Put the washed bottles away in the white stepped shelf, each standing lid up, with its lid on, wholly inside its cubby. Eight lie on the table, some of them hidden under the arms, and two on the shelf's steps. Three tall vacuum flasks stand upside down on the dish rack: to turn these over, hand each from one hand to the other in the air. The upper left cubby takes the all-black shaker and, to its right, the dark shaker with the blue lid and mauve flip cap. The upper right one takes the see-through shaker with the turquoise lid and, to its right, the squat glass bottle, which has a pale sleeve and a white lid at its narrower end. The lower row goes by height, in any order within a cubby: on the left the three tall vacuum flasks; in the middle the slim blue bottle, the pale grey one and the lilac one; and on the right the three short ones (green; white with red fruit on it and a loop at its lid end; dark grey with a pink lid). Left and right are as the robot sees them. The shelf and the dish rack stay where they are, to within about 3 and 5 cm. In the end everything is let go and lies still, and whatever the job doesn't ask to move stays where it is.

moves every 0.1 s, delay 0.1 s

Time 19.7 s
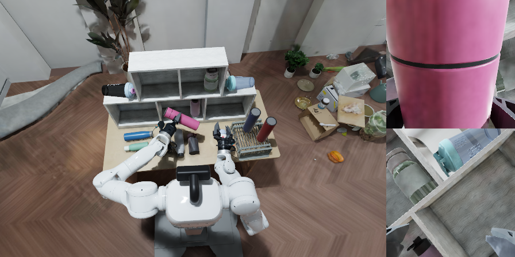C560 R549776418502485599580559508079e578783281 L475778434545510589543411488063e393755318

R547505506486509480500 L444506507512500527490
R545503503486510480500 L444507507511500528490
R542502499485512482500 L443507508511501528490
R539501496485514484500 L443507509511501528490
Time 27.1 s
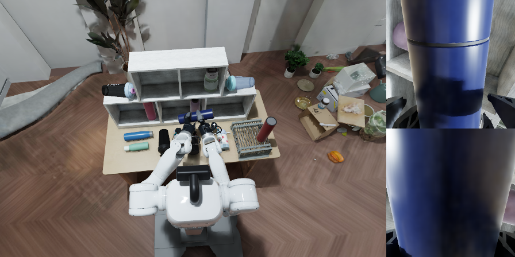C560 R508778439472497596523597510063e549791302 L502781433525532591476411538078e437787315

L502505515
L501502508500500500460
L500501504500500500460
L500500502500500500460
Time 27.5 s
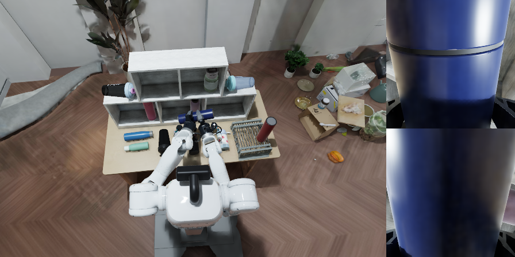C560 R508778439472497596524597510063e549791302 L503782437525532591476411538063e440787318

L500502501500500500460
R499500500500499500516 L500502501500500500460
R499500499500499500516 L499502501500500500460
R503500488500500500514 L490502501499500504490
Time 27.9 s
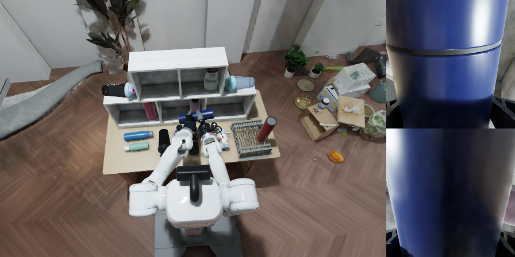C560 R508777439471496596523597511077e550791299 L503783437525532591476411538063e438786318

R507503477 L480500501500500508490
R514504459499501497500 L461498503501499515490
R520505445499501494500 L449498503500498521490
R538507449500502485500 L440495504501498526490
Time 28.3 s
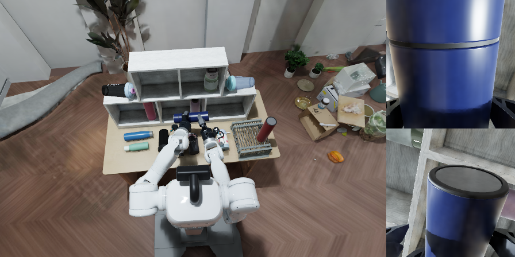C560 R515776422472497596530595512080e558789286 L485785437515541590499409541063e427782319

R553512459500504477500 L439489503502499527490e462483506
R563512472501504474500 L437488504502499528490e465482503
R566511479501504474500 L437490504501498528490
R569510483500505474500 L437493504501498529490
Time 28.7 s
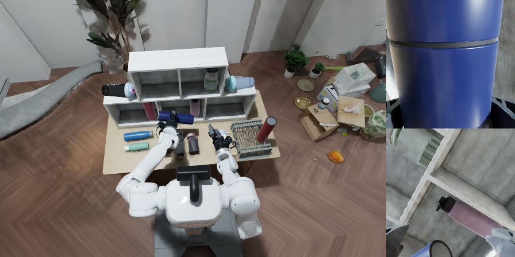C560 R537779412477501597558581513080e571783273 L462784437497544590531415543063e414776320

R569509484500504475500 L439495504500499529490
R569509484500504475500 L438499504499499529490
R571510484500505474500 L437500505499499529490
R571510482499505475500 L437504505498499529490e480485490
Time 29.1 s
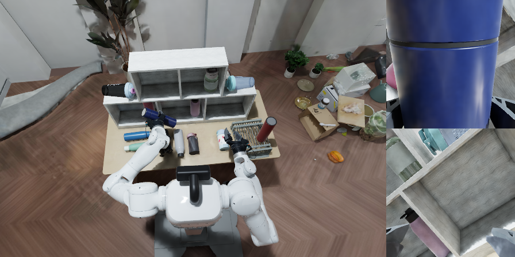C560 R567781407484505599585551512080e586771264 L433784438476541588566441546063e401766318

R571509481499505475500 L437505505498499529490e483487490
R571507479498506476500 L437509505498499528490
R571507477498506477500 L437509505498499528490
R567504475498506478500 L440510505497499528490
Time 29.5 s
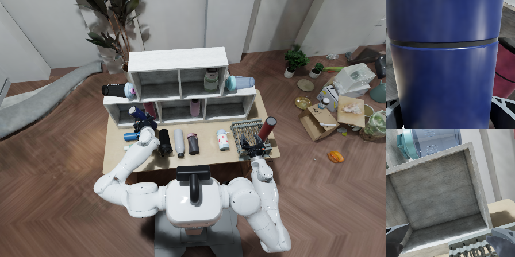C560 R594782399492507599598520506080e592762258 L407788439459532586583475549063e395760315

R564504473496506479500 L442508505497499527490
R549502477497505484500 L456507504498499520490
R537502481497504489500e498491491 L468505503499499514490e499500497
R519503489498502495500 L486501502500500507490e501502498
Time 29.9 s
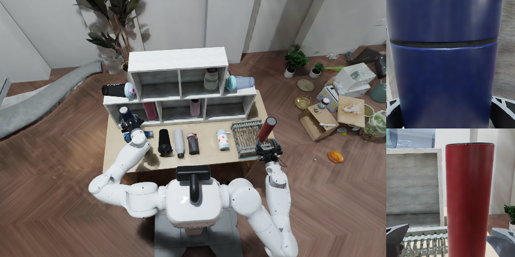C560 R610782393499510599600500501080e593757254 L392791439451523584586499550063e392757314

R510502496 L495500500
R504502499 L500497501
R504501499 L500497501
R503501499 L500497501
R503501499 L500497501
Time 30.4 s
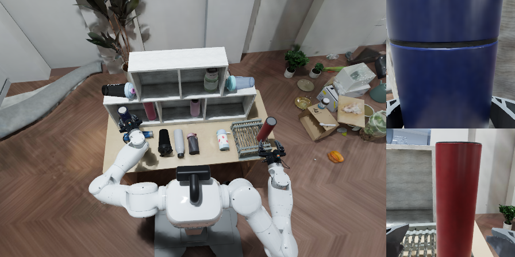C560 R612782392500511599600500500080e592756253 L391791439451523584586500551063e392758314

R503501499 L500498501
R502501499
hold
hold
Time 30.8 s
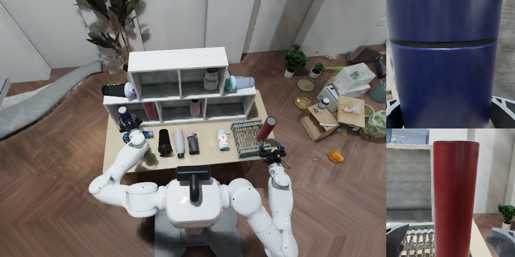C560 R613783392499511599600499501080e595757256 L390791440451523584586500550063e393758315

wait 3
R503500510500497500500 L495502510
R506501520499494500500 L489504521
R505502539499492500500 L478505537
R503504552500492501500 L471506549
R500502551501495500500 L472506545
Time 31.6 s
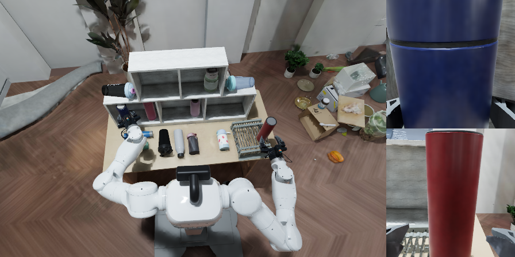C560 R614784405490513599600500510080e600758265 L384792454452522585587499549063e397760322

R498502544 L476507536
R497502531 L485510521
R497500521 L491511510
R498500511500499501460 L497510503499499500517
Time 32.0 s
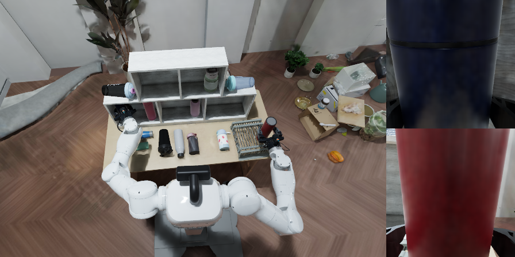C560 R613785418489512599599499511073e606760278 L376796464451522584586500550063e404760331

R498500504500499501460 L500505501499500500517
R499500501499500500460 L500504499499500500514
R499501500499500500460 L500505499
R496493501500499502460 L504502492
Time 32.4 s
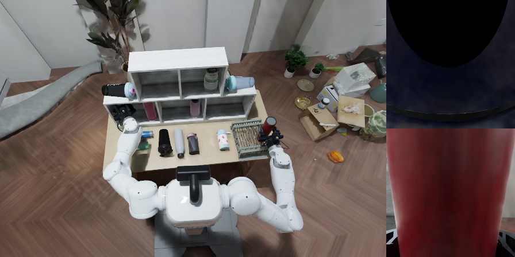C560 R613785419489512599599500511063e606760279 L376796464451522584586500551078e404760331

R494486501500498505460 L508500486
R478482505501497510490 L516495473
R464482509502496514490 L521492463499500498500
R448486512502494515490 L532492461501501487500e483505465
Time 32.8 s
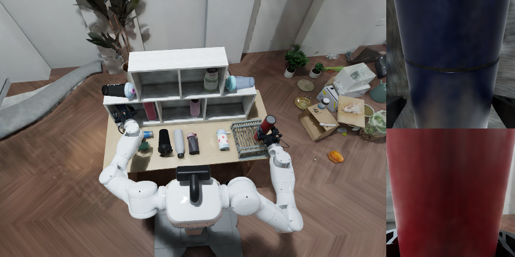C560 R603780421483511598597516516063e604762280 L383792453451524584586496552078e399761323

R443489513501495515490 L538494462502501477500e487507466
R439490513501495515490e485522511 L542496466503499473500
R438490513502494515490e482523513 L545497472504497471500
R439490514502495516490 L550500475504498470500
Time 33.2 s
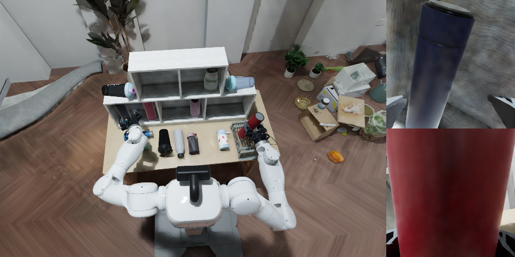C560 R579778425474507596591536522063e599770284 L401790441460536585575460552078e397764312

R439492514502495515490 L551501477504498471500
R438492513502495515490 L552501477503498471500
R439492512502495515490 L553501478503499470500
R438492512502495515490 L553500478504499470500
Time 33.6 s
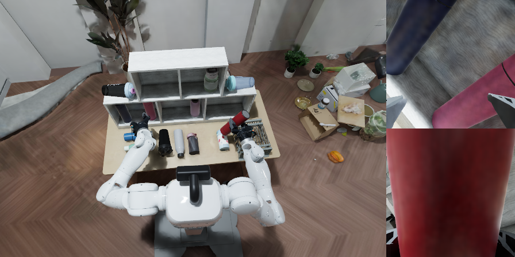C560 R558778428468501595581552526063e591777289 L420789434473543586553432550078e401770307

R439492512502495515490 L552500478504500470500e524526480
R439493512502495516490 L553499478504501471500e527526477
R440494512503496516490 L551499478504500471500
R439496511503496516490 L553498478504502471500
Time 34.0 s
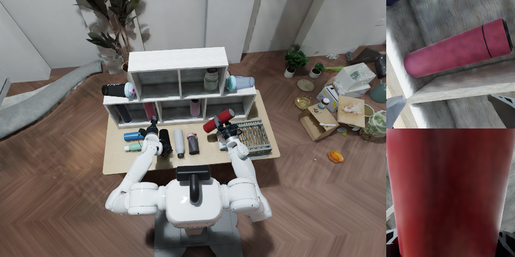C560 R534777432464492593566568532063e579784296 L442787426491542590519412543078e410779299

R438497510503495516490 L554498478505503471500
R439498509503496517490 L553497478506503472500
R439499508503496517490 L554497477505504472500
R443502506504497516490 L552496478506505474500
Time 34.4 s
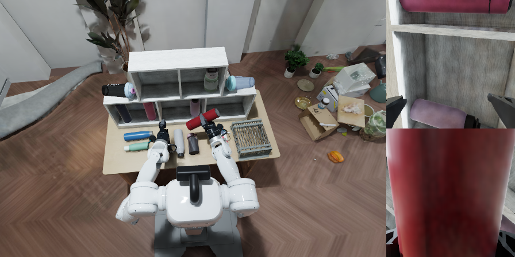C560 R507777435462479590545581538063e561789302 L467783418514529595480407531078e424786288

R448503505504498515490 L550496480506506477500
R460504503503498512490 L538499484504505483500
R471502502503498509490 L527500489503503488500e521503483
R487500502502500504490 L514502494501502494500e514502490
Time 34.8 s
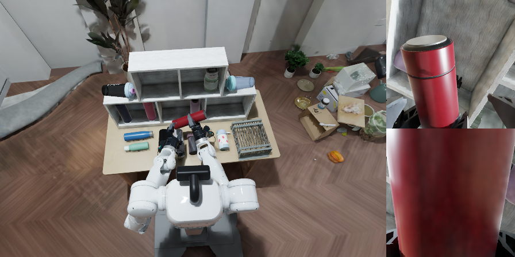C560 R493780435464470588532585542063e550790306 L480781414524516596462411525078e432788281

R495497501 L505504497
R500495501 L501503499
R499495500 L501503499
R499495500 L501503499
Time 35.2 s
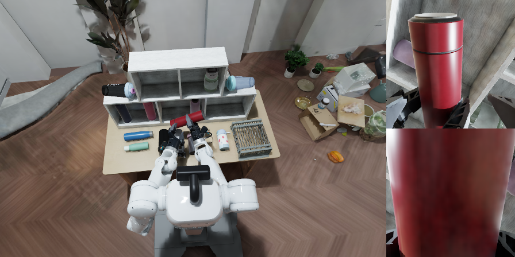C560 R492780435464470589531585541063e549790306 L481781413525516596461411525078e434788279

R499496500 L501503499
R499497500 L501502499
R500498500
hold
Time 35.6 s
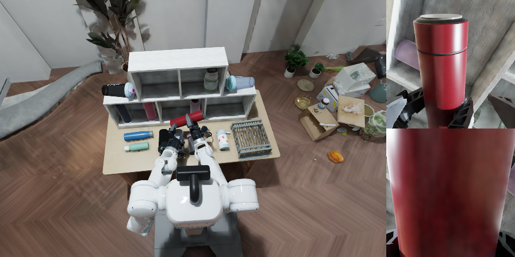C560 R492779435464470588531585542063e549790307 L481782413525517595461412526078e434788279

hold
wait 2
L503501507500502499500
L506503514501505498500
L508505528501505498500
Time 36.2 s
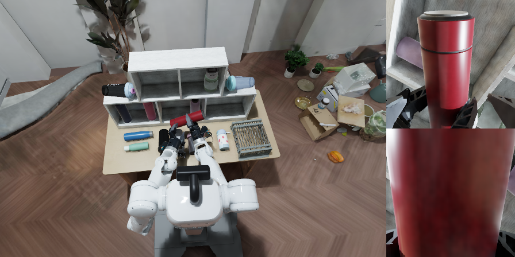C560 R492779435464470588531585542063e549790307 L483783417530516594460412528078e435789284

L511507537501505499500
L511504535501503499500
L510503529
L508501521
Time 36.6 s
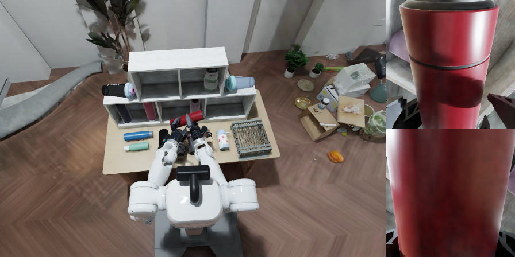C560 R492779435464470588531585542063e549790307 L487786429533515593460413528078e437790293

L506500515
L503500508500500501460
L501499503500500501460
L500500501500500500460
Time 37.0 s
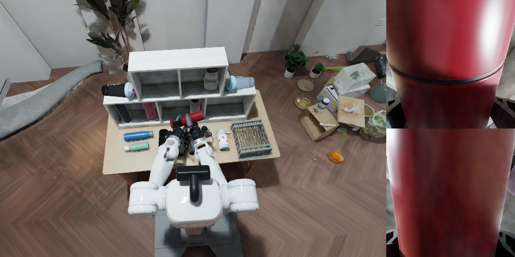C560 R492779435464470588531585542063e549790307 L488785432533515593460413528063e439790298

L500500500500500500460
R499499500500500500517 L500500500500500500460
R499499500500499500517 L500500500500500500460
R503503490500499500514 L496500501501501503490
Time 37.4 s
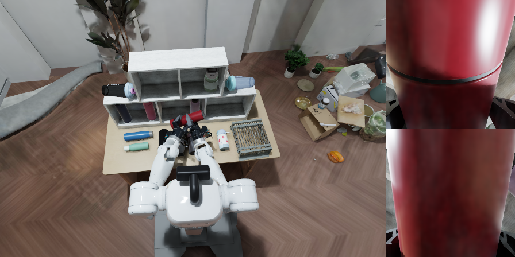C560 R492778435464469588531585543078e550790304 L488786432534515593461413529063e437790298

R508511480 L492499501501501506490
R513518466495499496500 L483498503502501512490
R517520457492497492500 L478496504503501515490
R515519469489492484500 L472495504504501518490
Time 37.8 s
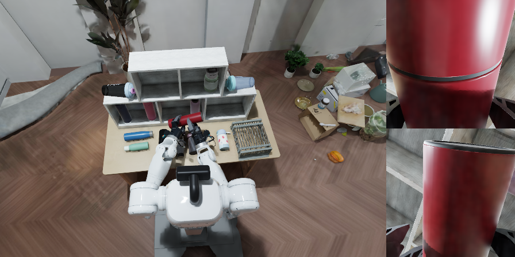C560 R497784423457479588536585538079e559790298 L481787433532521592478407529063e430788300

R513518486485488477500 L469494504504502521490
R513510500487486475500 L466493505504502522490
R512507506488485475500 L465492505505502522490e475490505
R513506510488486475500 L465493505505501522490e477489503
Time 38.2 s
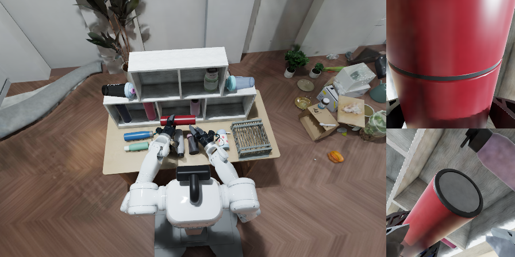C560 R500790421440511579556577532079e572787299 L469787433529527592506404526063e420784301

R513504511489486476500 L464493505504501522490
R514504512488486476500 L465492505504502523490
R517506513487487476500 L464492505505501523490
R517505513487488476500 L465493504505501522490
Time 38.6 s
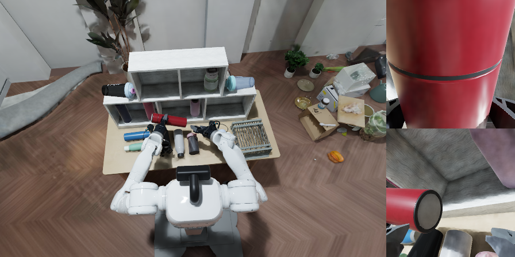C560 R505794424435547559573560533079e581780317 L454786434520531593538410522063e410778302

R518507513486489475500e515465558 L466494504504502522490
R517504512487491477500e529448557 L465494505503502522490
R522506511489492477500 L465495505503502522490
R523507508490494479500 L465497505504502522490e484485499
